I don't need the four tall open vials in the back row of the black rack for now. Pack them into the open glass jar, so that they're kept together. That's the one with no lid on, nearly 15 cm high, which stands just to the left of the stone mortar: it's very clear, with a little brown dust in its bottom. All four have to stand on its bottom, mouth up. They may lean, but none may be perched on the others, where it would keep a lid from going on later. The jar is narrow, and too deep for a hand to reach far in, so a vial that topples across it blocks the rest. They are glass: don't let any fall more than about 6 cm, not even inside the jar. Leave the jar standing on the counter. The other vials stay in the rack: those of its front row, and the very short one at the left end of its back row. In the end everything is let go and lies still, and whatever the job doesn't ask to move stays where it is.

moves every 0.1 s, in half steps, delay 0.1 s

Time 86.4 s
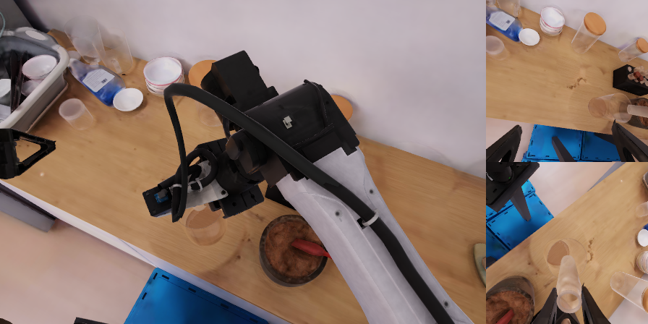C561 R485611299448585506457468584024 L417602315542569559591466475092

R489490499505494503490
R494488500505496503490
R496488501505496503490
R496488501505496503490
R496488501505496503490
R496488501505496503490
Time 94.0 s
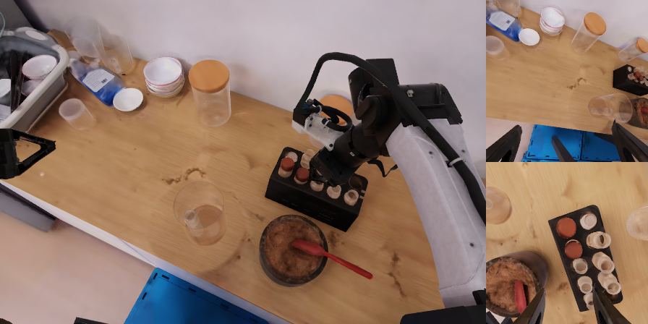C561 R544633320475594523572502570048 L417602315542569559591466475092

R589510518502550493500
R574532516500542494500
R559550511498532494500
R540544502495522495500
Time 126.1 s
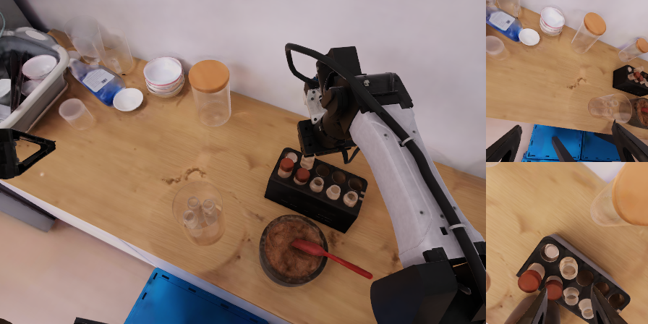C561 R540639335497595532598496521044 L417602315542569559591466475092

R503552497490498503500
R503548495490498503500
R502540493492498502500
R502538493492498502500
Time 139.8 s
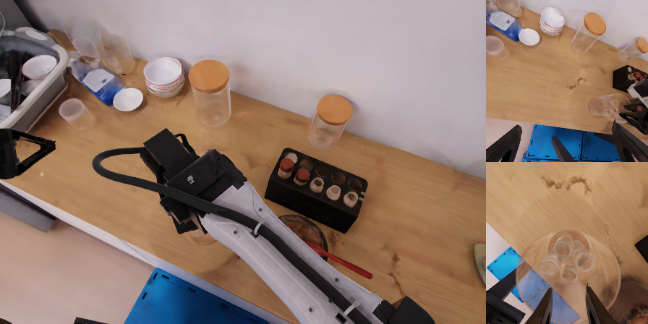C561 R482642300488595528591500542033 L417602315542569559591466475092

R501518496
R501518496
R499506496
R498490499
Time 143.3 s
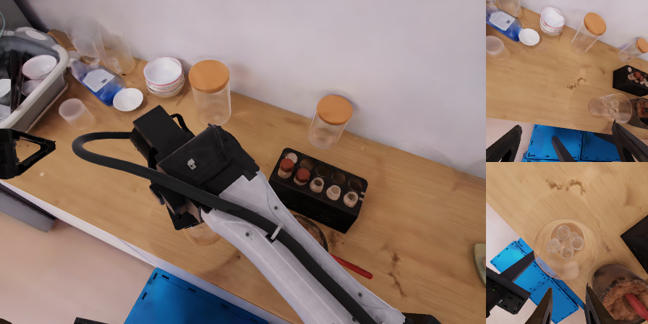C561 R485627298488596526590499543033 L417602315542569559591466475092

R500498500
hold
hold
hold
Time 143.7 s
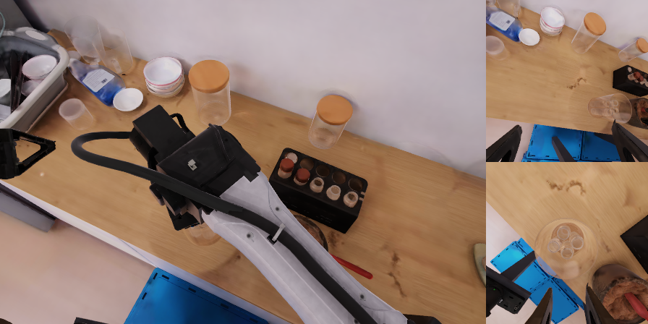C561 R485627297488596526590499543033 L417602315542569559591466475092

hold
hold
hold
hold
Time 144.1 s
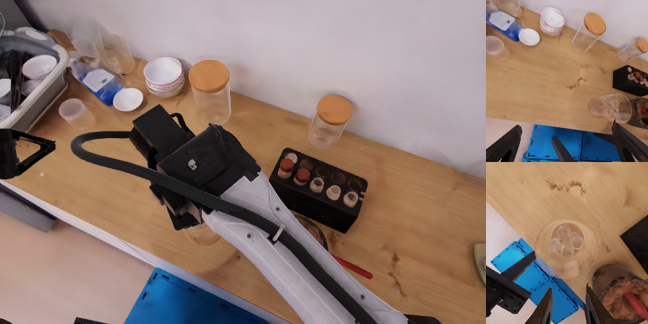C561 R484626297488596527590499543033 L417602315542569559591466475092

hold
hold
hold
hold
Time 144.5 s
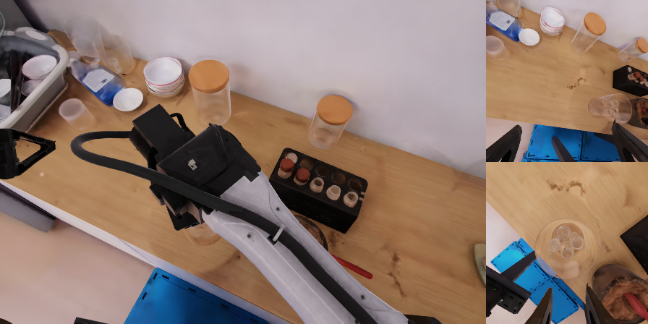C561 R484626297488596527590499543033 L417602315542569559591466475092

done
